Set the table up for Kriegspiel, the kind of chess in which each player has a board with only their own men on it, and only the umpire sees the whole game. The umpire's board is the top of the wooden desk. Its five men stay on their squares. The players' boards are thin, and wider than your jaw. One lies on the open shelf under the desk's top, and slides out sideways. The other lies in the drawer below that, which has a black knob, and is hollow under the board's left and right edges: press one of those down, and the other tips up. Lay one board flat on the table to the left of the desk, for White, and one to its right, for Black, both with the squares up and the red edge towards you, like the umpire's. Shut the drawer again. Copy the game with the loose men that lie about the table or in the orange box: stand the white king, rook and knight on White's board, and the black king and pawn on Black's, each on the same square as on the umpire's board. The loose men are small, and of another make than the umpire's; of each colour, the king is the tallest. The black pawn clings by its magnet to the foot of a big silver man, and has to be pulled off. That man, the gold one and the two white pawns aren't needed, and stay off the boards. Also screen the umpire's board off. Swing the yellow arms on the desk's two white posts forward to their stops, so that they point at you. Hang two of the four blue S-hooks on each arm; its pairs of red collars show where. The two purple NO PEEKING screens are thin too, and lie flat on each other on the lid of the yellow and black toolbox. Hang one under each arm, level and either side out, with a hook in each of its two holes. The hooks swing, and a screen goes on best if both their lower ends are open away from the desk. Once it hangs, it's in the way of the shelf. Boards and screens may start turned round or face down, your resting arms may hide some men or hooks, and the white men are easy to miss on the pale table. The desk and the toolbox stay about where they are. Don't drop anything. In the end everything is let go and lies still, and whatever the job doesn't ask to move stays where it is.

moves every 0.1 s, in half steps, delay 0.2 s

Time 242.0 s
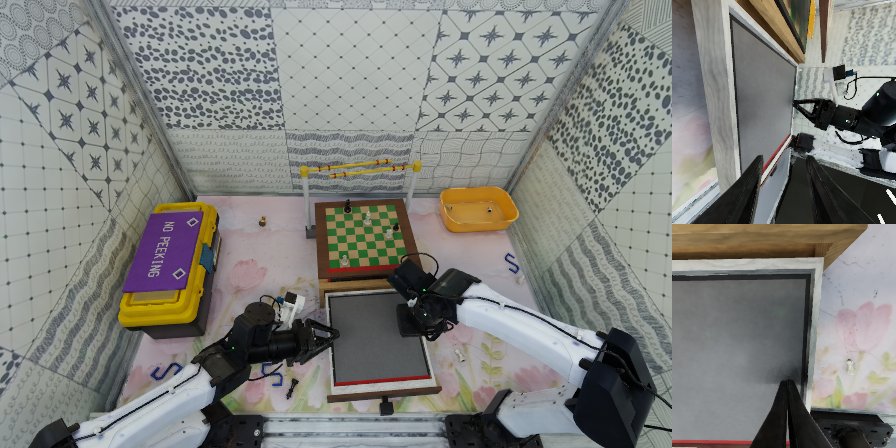C551 R549693326497599515600501508000 L500680316590536526536407506043

R502502496 L492500526512488499500
L495494522510490499500
L497494514508494501500
L497498508
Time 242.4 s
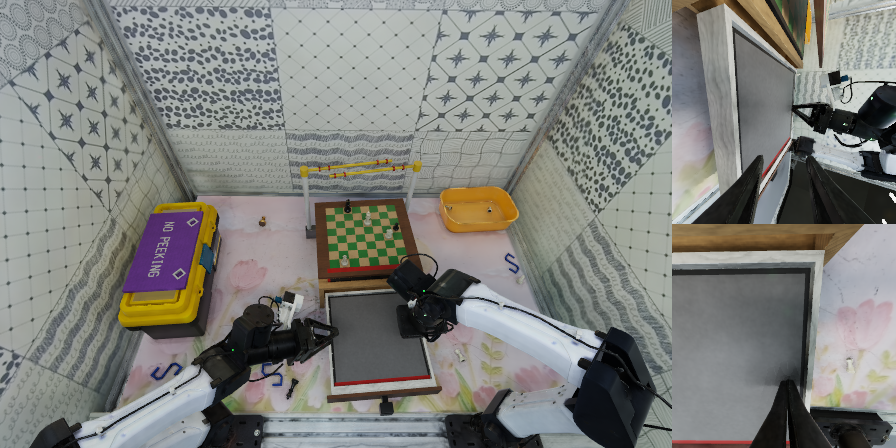C551 R549694326498599514600501507000 L500680318589535530535406504043

L498502504
hold
R498504502
R496508504
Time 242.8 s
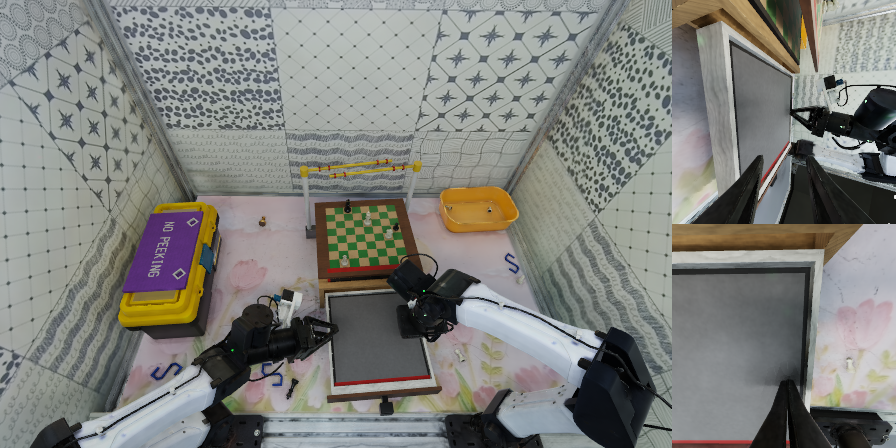C551 R549694326498599514600501507000 L500680319588534532535406502043

R498512504
R498514502
R496514504
R496514506
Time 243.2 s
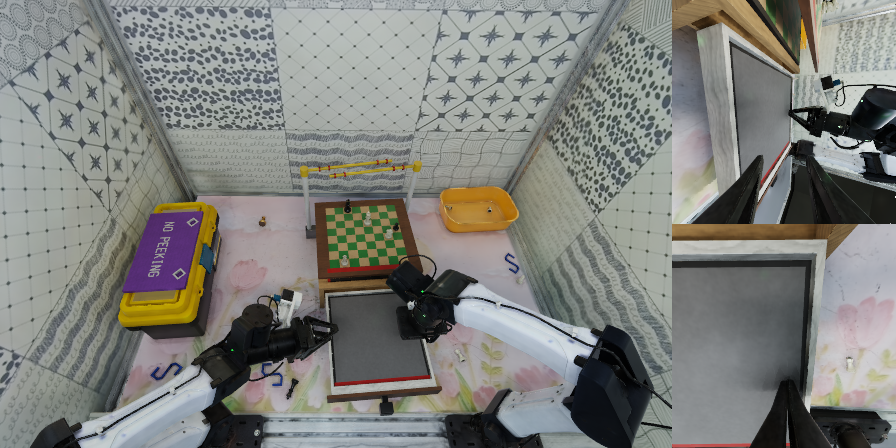C551 R549695325499599513600500508000 L500680319588534533535406502043

R498514504
R500516502
R500510502
R498504504
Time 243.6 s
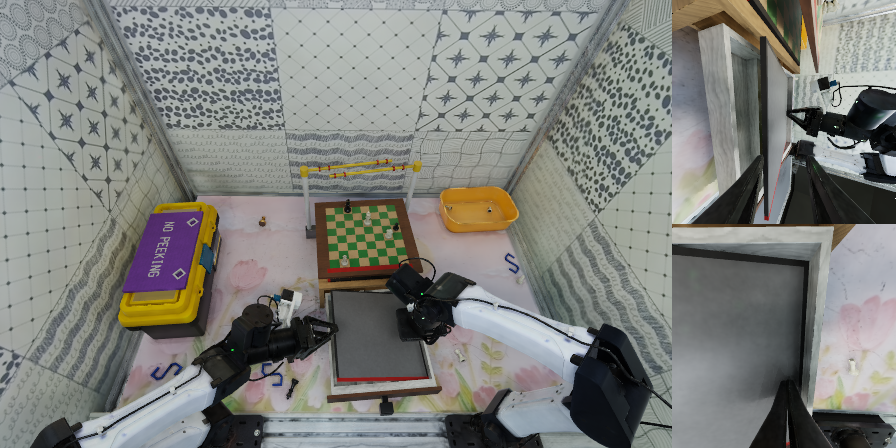C551 R549697325499599513600500508000 L500680319588534533535406502043

R496500506
R496500506
R496500506
R496498506
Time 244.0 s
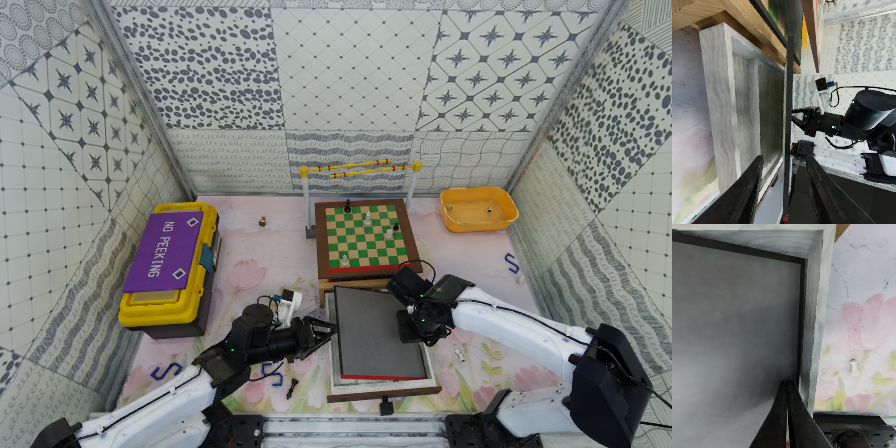C551 R550698325500599513600499508000 L500680319588534532536407502043

R496500506
R496500506
R496500506
R496498506
R496500506
R496498506
R496498506
R496498506 L515496511504498496500
R496500504 L531494522506496494500
R496500504 L540492527508496493500
R496500504 L545492523507496492500
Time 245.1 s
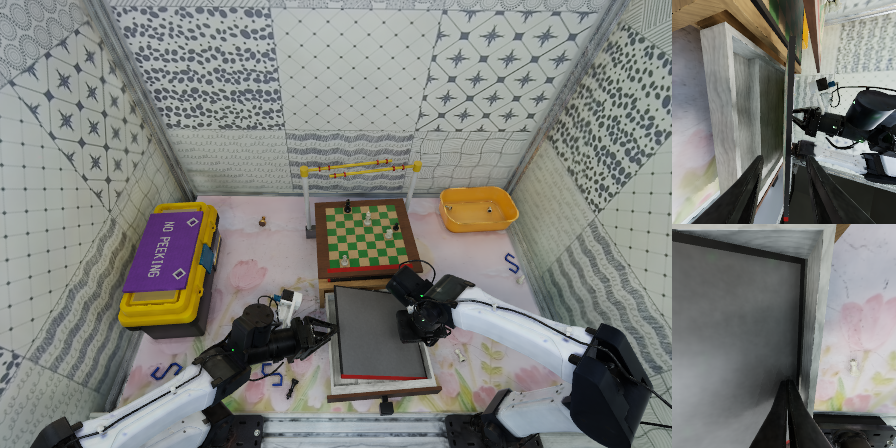C551 R550698325500599513600499508000 L500681320588535533536407502043

R498500502 L541488517507498492500
L539484511507500492500
L528484508505500492500
L518484505505500492500
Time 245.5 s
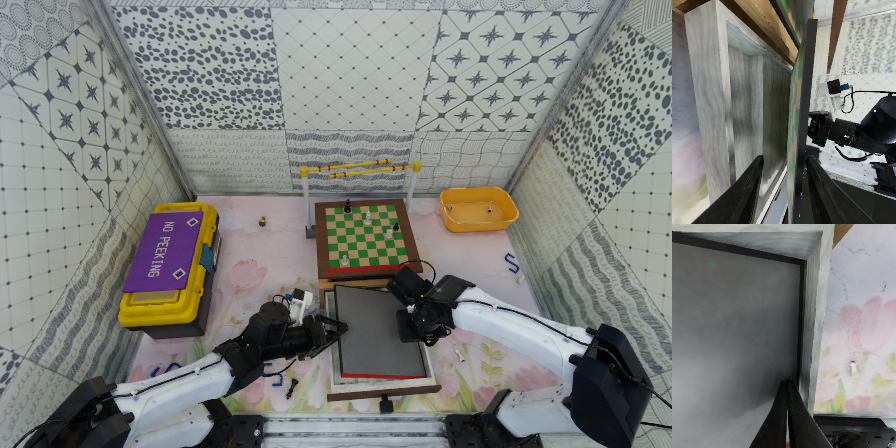C551 R550698325500599514600499507000 L506685322587537532538408504043

L510482505505500492500
L508484503504500494500
L506486500
L506488500
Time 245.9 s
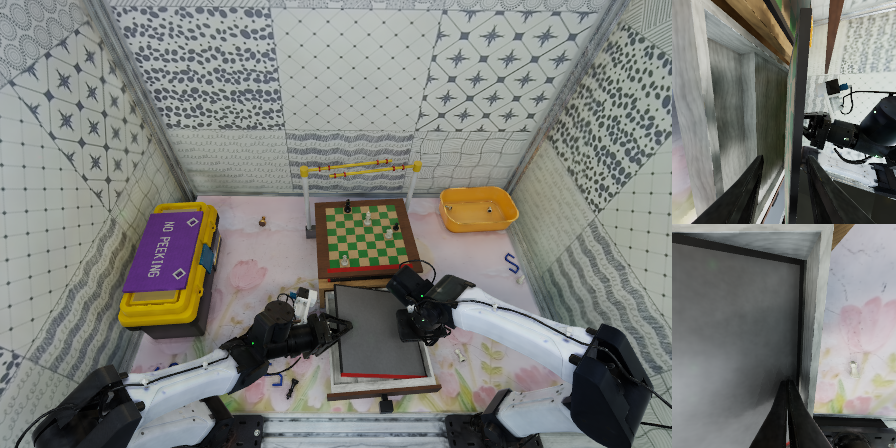C551 R550698326499599514600500507000 L508684323588536532537407503043

L506490500
L504492500
L502496500
hold
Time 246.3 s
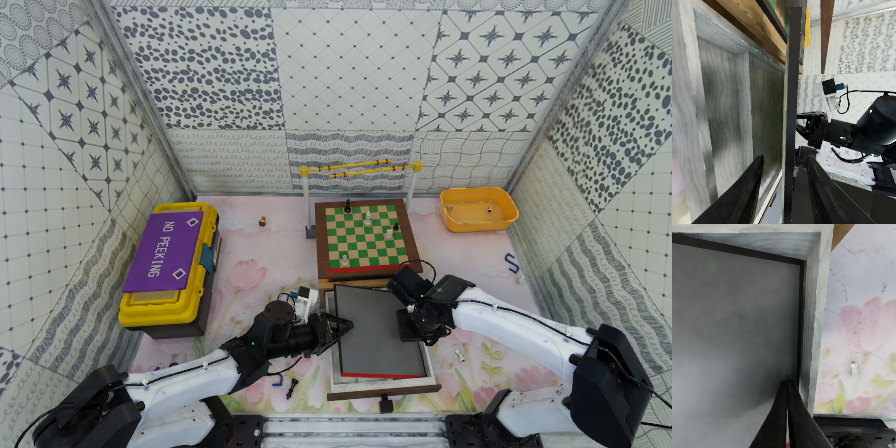C551 R550698326499599514600500507000 L508683323588534532535407502043

hold
L500502500500500500460
L500502500500500500460
L500502500500500500478
